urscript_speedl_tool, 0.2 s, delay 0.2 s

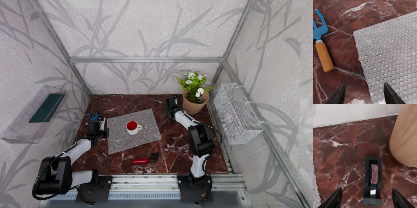R 130 814 599, 12 72 68, 98 0 -17, 75. L -386 864 442, -5 75 66, 100 9 -3, 58. Camera 939, 0 78 62, 100 0 0

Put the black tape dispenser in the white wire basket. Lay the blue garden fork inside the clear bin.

speedl(in_tool([0.004, 0.017, 0.010, -0.03, 0.03, 0.05]), a=5) # right
rq_move(53) # right
speedl(in_tool([0.039, -0.083, 0.049, 0.24, -0.15, -0.36]), a=5) # left
rq_move(100) # left
